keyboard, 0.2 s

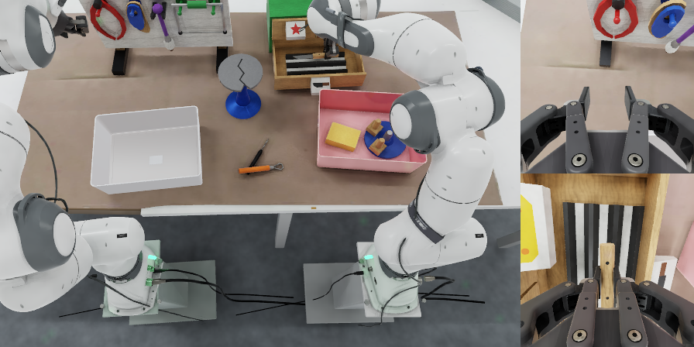R 212 998 836, 1 100 -1, 9 -1 -100, 16. L -497 767 717, -4 87 49, 100 0 8, 44. Camera 1110, -1 92 38, 100 1 0

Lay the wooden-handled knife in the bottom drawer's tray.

R> f13 w1 e1 x16 L> x1
